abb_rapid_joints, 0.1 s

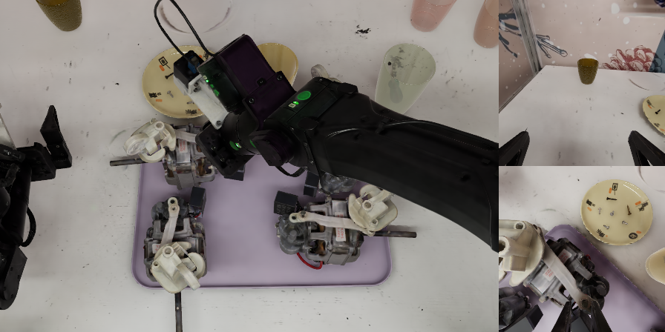R joints 46 108 80 -26 0 -1, 344 41 119, 40 41 -82, 72 -70 1, 17. L joints -1 90 12 70 -9 -1, 368 321 128, 98 13 -16, 14 -99 0, 91. Camera -2 1 728, 44 -1 -90, -1 -100 0
T_ROB_R: MoveAbsJ [45.8,107.7,80.1,-26.4,0.0,-1.0], vmax, fine, tool0;
T_ROB_R: g_MoveTo 16.5;
T_ROB_L: MoveAbsJ [-1.3,89.6,11.6,69.7,-8.8,-1.3], vmax, fine, tool0;
T_ROB_L: g_MoveTo 91.4;

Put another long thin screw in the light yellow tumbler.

T_ROB_R: MoveAbsJ [45.7,109.1,80.3,-26.6,0.3,-0.6], vmax, fine, tool0;
T_ROB_R: g_MoveTo 16.7;
